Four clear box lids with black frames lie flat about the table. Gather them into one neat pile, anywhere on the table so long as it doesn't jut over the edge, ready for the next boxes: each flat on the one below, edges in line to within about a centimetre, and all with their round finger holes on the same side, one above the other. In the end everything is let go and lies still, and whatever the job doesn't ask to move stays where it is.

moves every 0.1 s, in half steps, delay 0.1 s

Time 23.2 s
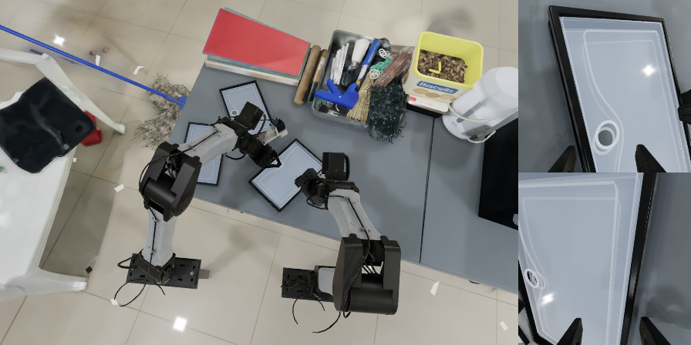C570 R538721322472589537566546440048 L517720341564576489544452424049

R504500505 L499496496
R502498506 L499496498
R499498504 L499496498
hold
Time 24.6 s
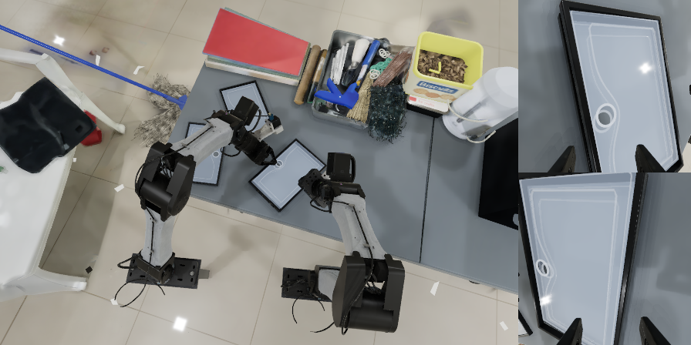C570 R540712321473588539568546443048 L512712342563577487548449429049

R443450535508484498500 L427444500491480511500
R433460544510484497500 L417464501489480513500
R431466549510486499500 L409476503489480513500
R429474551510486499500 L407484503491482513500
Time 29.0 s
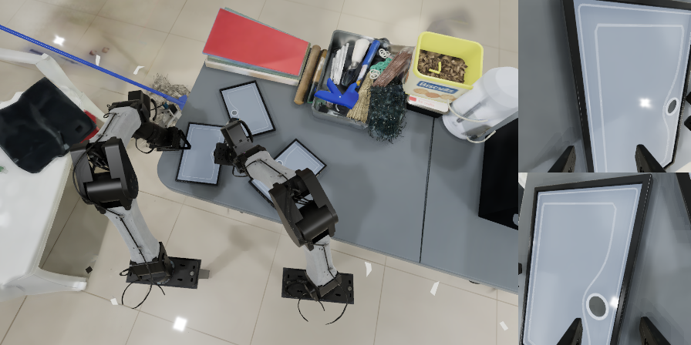C570 R471722350452579538587549508048 L441721354549587503586452485049

R496504499
R498502499
hold
hold
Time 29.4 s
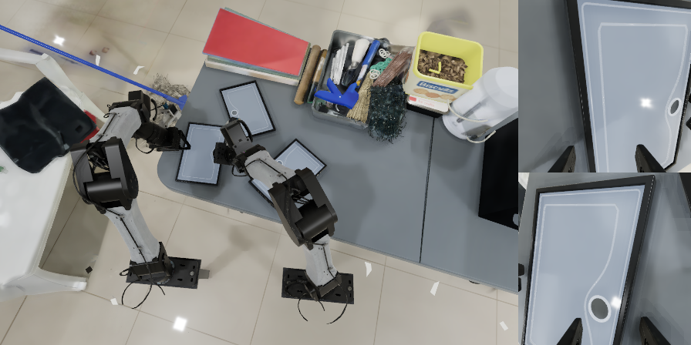C570 R471722350451579538586550508048 L440721354548587503587453485049

R501504498
R501502498
hold
R501504498
hold
R498512492 L501508498
R497522488495500497500 L503516495498500501500
R492522488 L507516496
R490526488495500497500 L512512499
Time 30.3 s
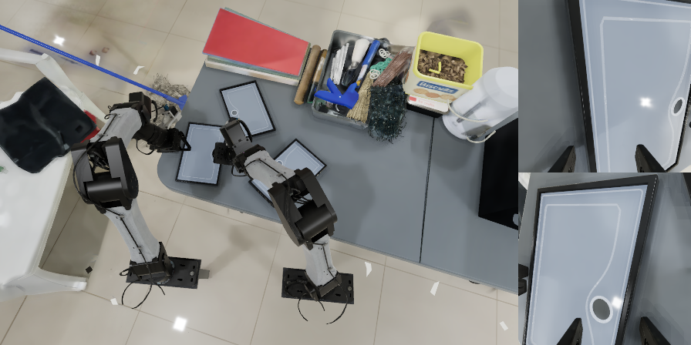C570 R470722350451578538586550508048 L440723353548587503587452486049

R489528484493500496500 L518508497500502500500
R489532482493498496500 L523510492498502499500
R491528482493498498500 L528510488497504497500
R491524482494498500500 L532508489496504495500
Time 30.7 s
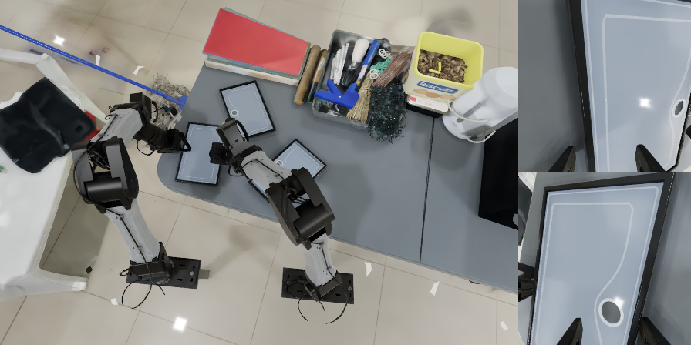C570 R467722350450578538586551509048 L441723353548587503587452487049

R484512488497496503500 L535502490496506493500
R477498494502494506500 L535498490497506490500
R477478492502494506500 L537478485495504489500
R474458491500492506500 L540458480494506487500
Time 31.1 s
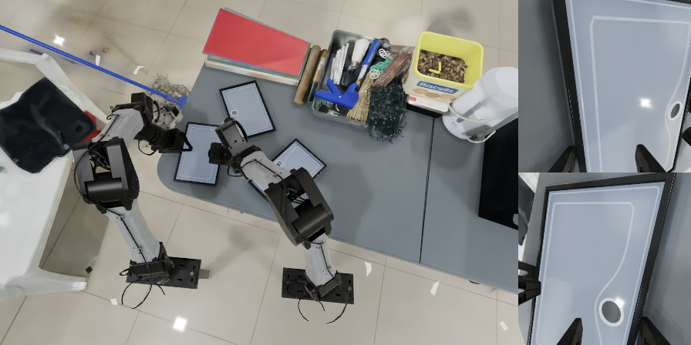C570 R467722350450578537586551509048 L442723353548588503587453486049

R471438485500488508500 L544436479492502486500
R468416484503484510500 L545416481491500484500
R467404485506474513500 L542404494500490485500
R467394485508464512500 L540398503508482485500
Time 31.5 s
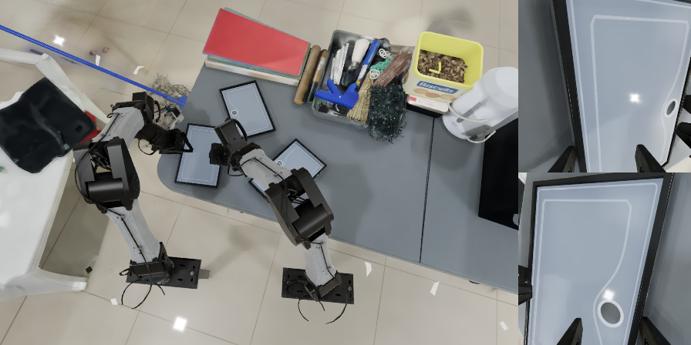C570 R468721347452582532587548507048 L443719351549587499587452490049

R470394488511450516500 L542402503513470486500
R475396493513442517500 L543412498513462488500
R480406495513440517500 L545432491511456487500
R479418493513438517500 L545444491511456487500
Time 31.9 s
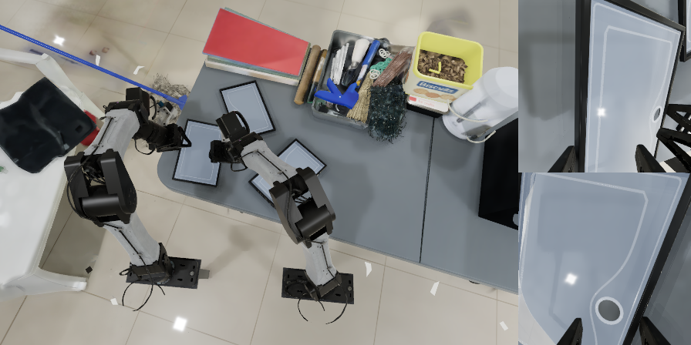C570 R470715347449583521586547520048 L444710350547587512588452503049

R474436489511436518500 L542454494511456487500
R472454483507436517500 L543456498513456486500
R472466475502436516500 L545454504515454487500
R475470470501436516500 L544450508519454486500
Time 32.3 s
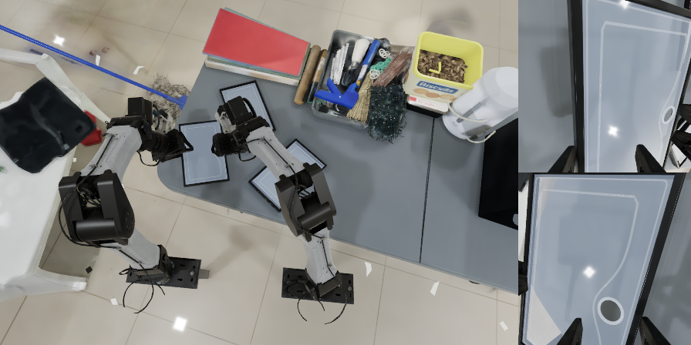C570 R471711349446583511579546540048 L446710344542588520585454526049

R474472466499436517500 L544450515523454485500
R473474464499436517500 L541450522527454486500
R473484464497438518500 L541454528529454486500
R475492463497440518500 L541456534533452484500
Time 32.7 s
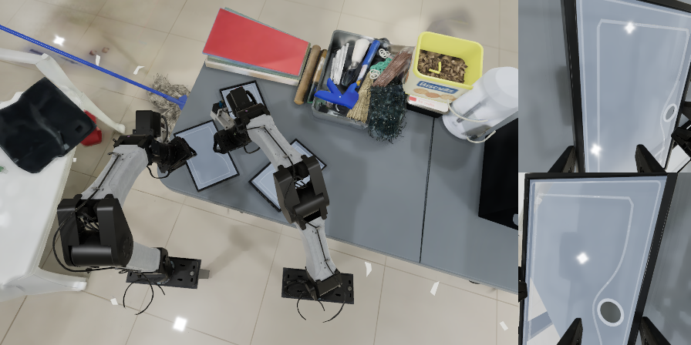C570 R472712351445584499568545558048 L450711339535589529577455545049

R474512468496446516500 L542478538534458486500
R473528472498452515500 L542496538532464487500
R473532472496466514500 L535500542530480487500
R474528474496480516500 L530496546530494487500
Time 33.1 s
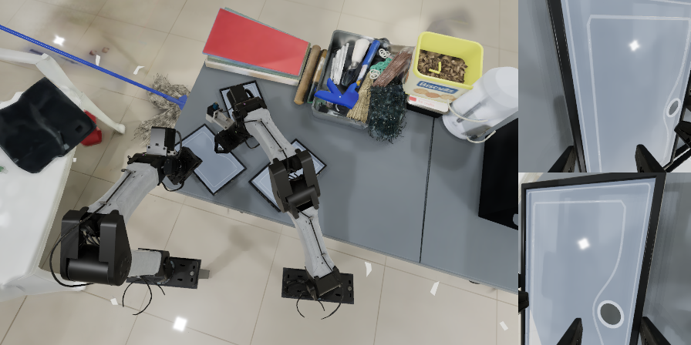C570 R471720352447584490556544571048 L454718334529589534568456559049

R478514479496488516500 L523488552530500489500
R478510481498492515500 L520492550529504492500
R487516477494494510500 L517494539521504494500
R497522474491494505500 L514492529517504495500
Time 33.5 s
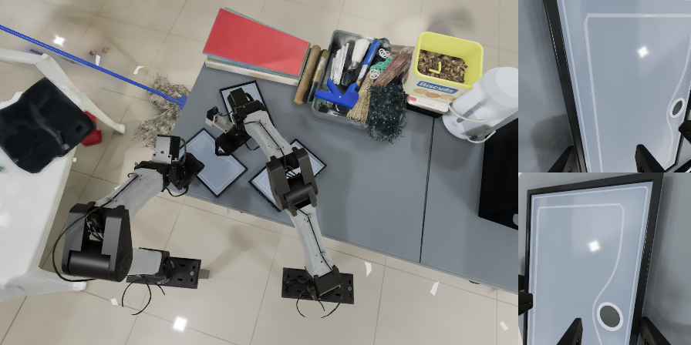C570 R471722353444583490554544572048 L454723334529589536566455560049

R498526471490494501500 L513492525515504496500
R504526476491496498500 L509496518512502497500
R508526483493496498500 L504498513510502497500
R508526483493496498500 L503500512508502498500
R511522487495496497500 L503498510508502498500
R512520492 L500498508508502500500
R515516496498498499500 L498496507508500500500
R517512501 L495496505508500500500
